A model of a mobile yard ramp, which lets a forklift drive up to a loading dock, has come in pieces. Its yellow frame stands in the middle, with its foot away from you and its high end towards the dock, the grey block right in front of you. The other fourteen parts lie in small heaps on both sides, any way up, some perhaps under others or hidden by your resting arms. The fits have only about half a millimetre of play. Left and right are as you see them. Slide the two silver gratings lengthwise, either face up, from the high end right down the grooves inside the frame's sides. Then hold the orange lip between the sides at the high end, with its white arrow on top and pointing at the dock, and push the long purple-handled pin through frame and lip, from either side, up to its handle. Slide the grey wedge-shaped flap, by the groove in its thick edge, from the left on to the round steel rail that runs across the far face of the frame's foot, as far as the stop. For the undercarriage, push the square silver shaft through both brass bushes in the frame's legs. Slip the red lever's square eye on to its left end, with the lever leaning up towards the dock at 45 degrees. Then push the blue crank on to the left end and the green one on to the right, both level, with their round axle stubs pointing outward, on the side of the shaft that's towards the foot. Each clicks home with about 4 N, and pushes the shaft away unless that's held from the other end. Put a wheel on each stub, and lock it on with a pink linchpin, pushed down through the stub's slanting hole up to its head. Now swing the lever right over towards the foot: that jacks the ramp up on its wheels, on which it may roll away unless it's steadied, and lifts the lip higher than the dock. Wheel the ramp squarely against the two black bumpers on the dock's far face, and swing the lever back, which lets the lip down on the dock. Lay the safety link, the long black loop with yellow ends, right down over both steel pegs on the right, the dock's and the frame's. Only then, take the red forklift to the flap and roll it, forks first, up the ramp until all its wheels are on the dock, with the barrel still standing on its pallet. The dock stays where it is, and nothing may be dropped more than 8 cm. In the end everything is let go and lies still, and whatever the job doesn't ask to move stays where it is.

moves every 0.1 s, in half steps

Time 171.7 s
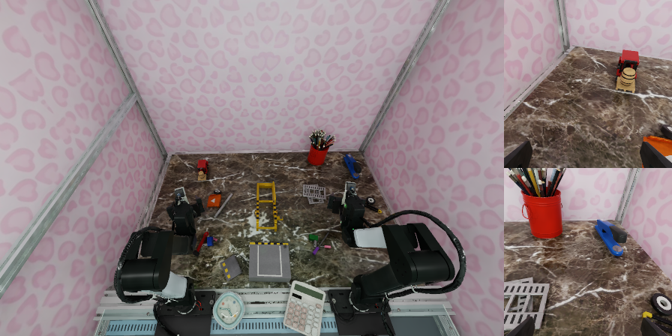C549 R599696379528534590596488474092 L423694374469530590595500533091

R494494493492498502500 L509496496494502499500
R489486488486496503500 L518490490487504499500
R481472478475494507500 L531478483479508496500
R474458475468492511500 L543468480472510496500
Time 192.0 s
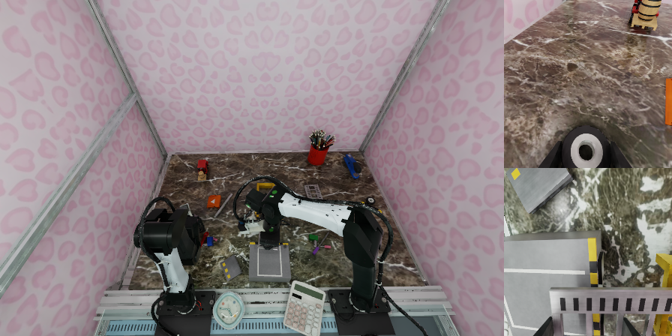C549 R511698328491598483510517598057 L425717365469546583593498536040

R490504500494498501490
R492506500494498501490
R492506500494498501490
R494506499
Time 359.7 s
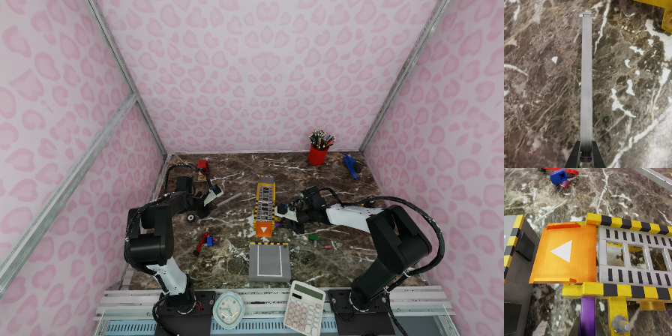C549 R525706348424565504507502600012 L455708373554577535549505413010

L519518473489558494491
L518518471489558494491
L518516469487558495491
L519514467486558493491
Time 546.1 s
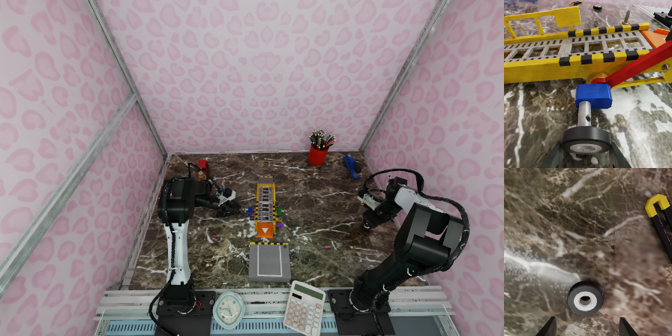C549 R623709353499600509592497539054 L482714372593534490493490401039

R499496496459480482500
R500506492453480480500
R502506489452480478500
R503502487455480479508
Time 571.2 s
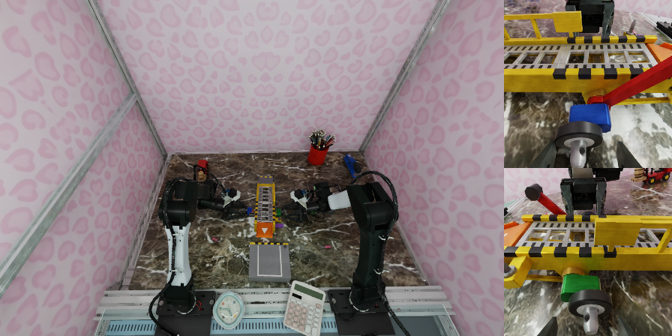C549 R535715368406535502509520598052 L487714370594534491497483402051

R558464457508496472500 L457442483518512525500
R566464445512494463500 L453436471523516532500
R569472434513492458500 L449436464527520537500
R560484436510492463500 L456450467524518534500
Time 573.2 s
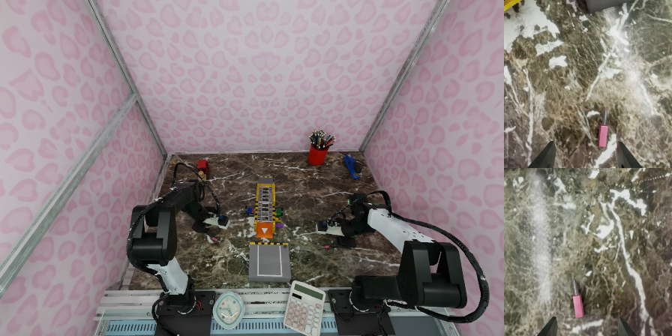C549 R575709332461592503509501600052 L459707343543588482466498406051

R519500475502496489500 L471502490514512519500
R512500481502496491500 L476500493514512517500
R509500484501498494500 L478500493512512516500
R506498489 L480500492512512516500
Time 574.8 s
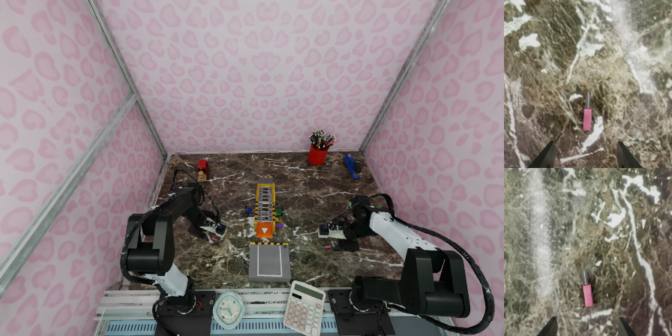C549 R577709330466594502508500600052 L454708340531594486458501409051

hold
R496510501502486500479 L503510497500500500479
R492522500502472498479 L505522497500502500479
R492530502502474498488 L505530497500502500488
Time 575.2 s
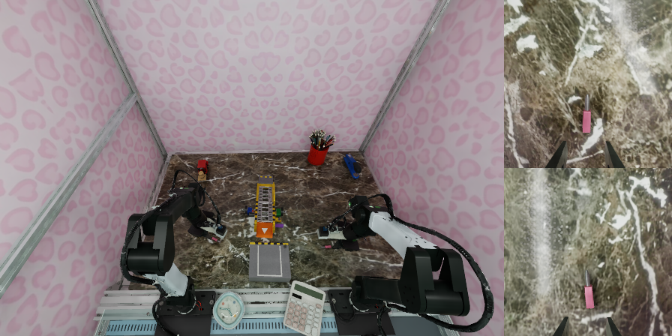C549 R576710329466594500502500600032 L455709339530594486457500410031

R492534502502482498500 L506534499
R495530505502492500500 L505534503
R496528509 L505536503
R496524511 L505534503
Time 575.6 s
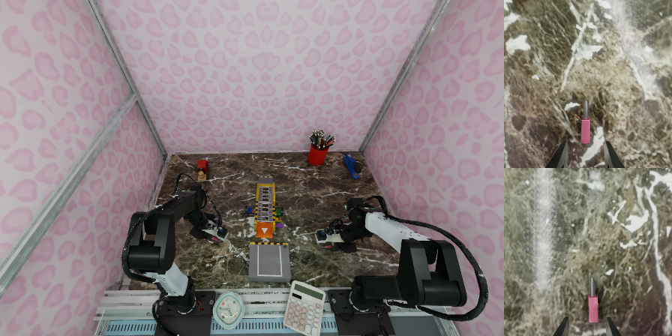C549 R576715329466594498497501600032 L455713339530594486456501410031

R494522510 L504532501
R493518508 L502528502
R495518507 L502524502
R495514507 L502520502
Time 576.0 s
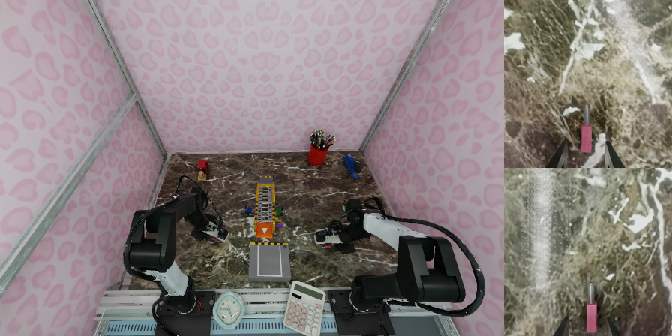C549 R575717329466594499496500600032 L456715339530594487456502410031

R497512507 L502518500
R497508505 L502516498
R497506505 L502514498
R497506503 L502514498
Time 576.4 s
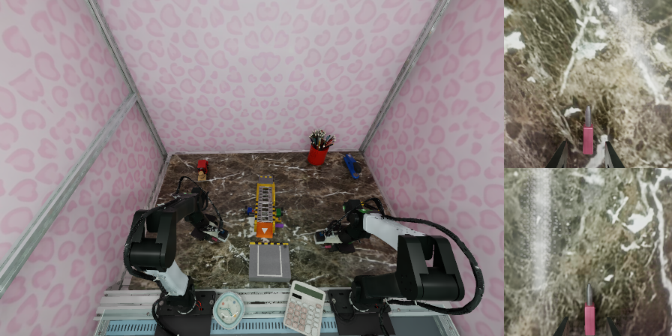C549 R575718329466594499496499600032 L456716339530594487456502410031

R497504503 L502514498
R498504502 L500512498
L500506498
R498500502500502500469 L500502500500498498469
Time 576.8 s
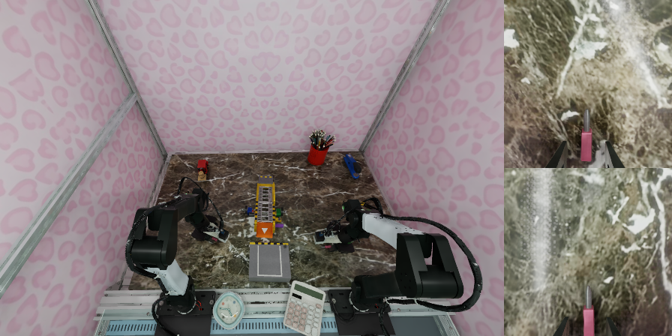C549 R575718330466594499496500600023 L456718339530594486457501410022

R498500500500502500469 L500500500500498498469
R500500500500500500486 L500500500500500498487
R500500500500500500493 L500498500500500498493
R500500500500500500493 L500498500500500498493
R500500500500500500493 L502498500500500498493
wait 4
R500494500 L502492500
R500488500 L502488500
R500478500 L502478500
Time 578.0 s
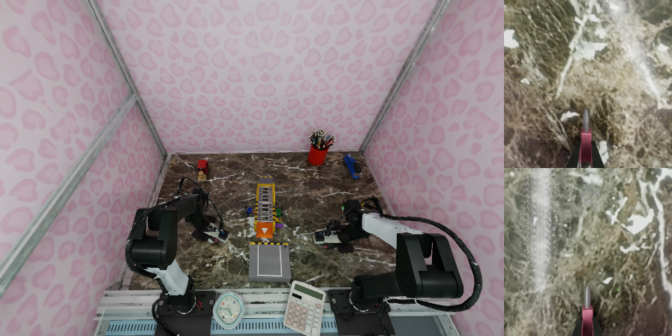C549 R575718329466594499496500600008 L456718339530594486457500410008

R500468500 L502468500
R501458504 L503458503
R500454508 L502450508
R501464506 L502458508
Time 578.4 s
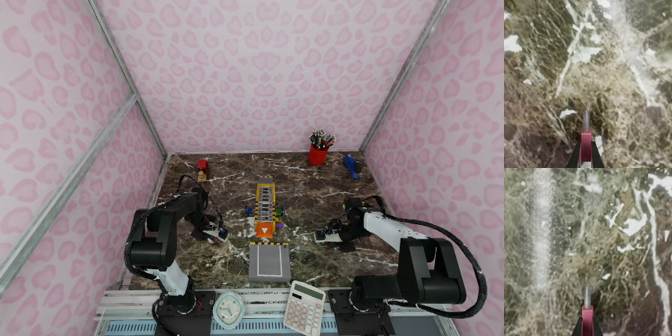C549 R575714329466594499496500600008 L456714338530594484457499410008

R500476502 L501468506
R500484500 L503478503
R501484504 L501480506
R499486506 L502480508
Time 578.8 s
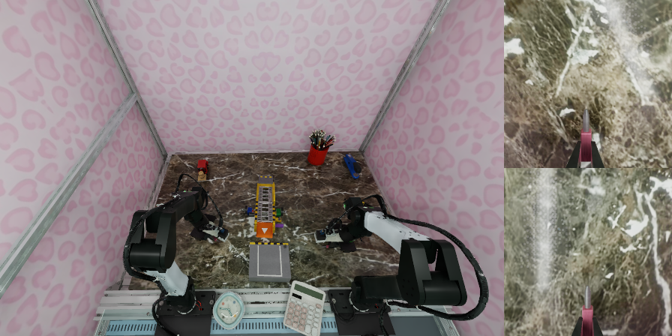C549 R575714328466594497496502600008 L456713338530594484457498410008

R500486508 L502480510
R500486508 L502482510
R501490506 L502488508
R500496502 L500496502
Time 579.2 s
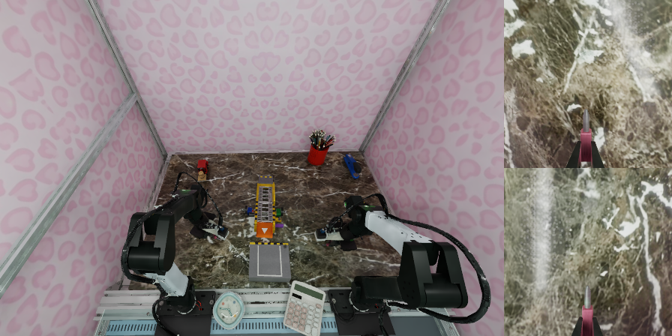C549 R575712330466594499496500600008 L456711339531594486457501410008

hold
hold
hold
R489502515500508500493 L502502510500494500492
R476502530500514500493 L504502518500488500492
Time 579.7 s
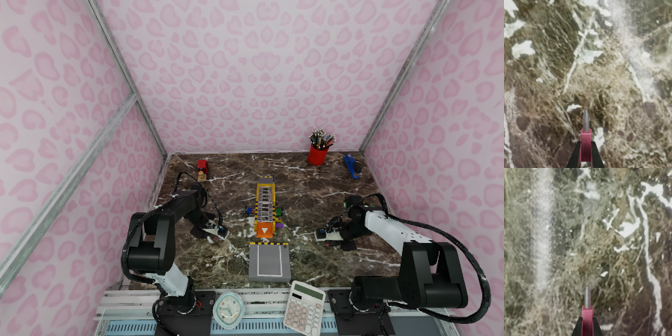C549 R574712330466594499497500600008 L456711339531594486457501410008

R459504554502526500493 L507504531500478500492
R450508572502534502493 L509506541500470500493
R458508569502534502493 L509510539500472500493
R457510575502540502493 L508514545500466500492
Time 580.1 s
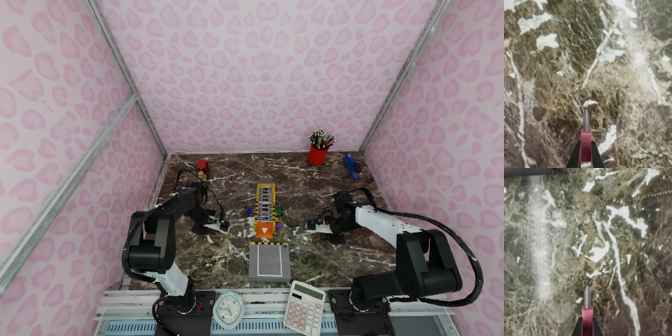C549 R567712337466594501509502600008 L457710343532594490467501406008

R457510575504540501493 L508514547498464500492
R457512573504538501493 L509514551500464500492
R465516567506534501493 L511516551500464500492
R473518557506528501493 L510520547500468500492
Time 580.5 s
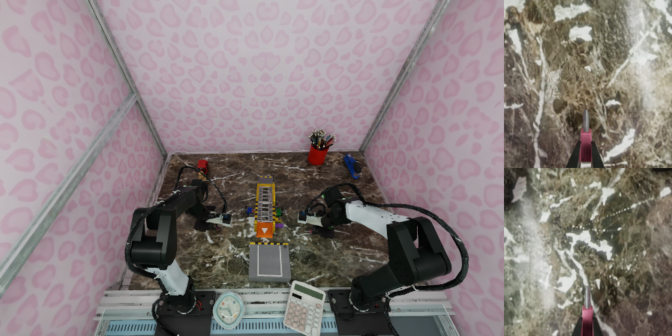C549 R561714344467594505524503597008 L458711348533594495482500402008

R478518550506524501493 L512522545500470500492
R482514541506516501493 L510518537502478500492
R487512536506512501493 L509520533502482500492
R492512528508508500493 L508522529502484500492
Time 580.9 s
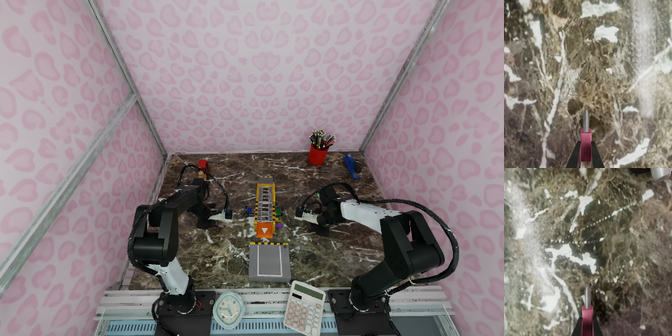C549 R559716348468594508531503595008 L458712352533594497492500400008

R495514524506504501493 L508526529502486500492
R494514520506502501493 L507524525502488500492
R495514515 L507524521502492500492
R497510515506502501493 L506526517502494500492
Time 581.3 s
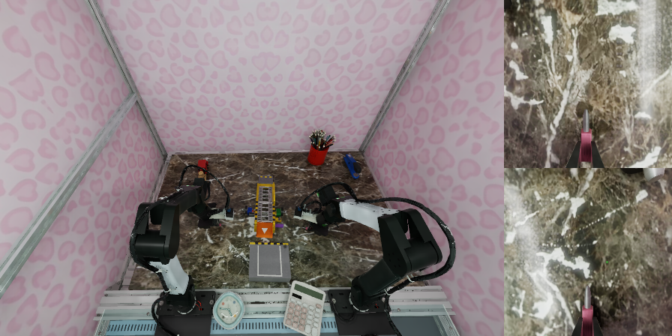C549 R558717349468594509532502595008 L459714354534594499497500400008

R497508513 L505528513
R496508511 L506524511
R498508509 L506522507
R499508504 L505520505
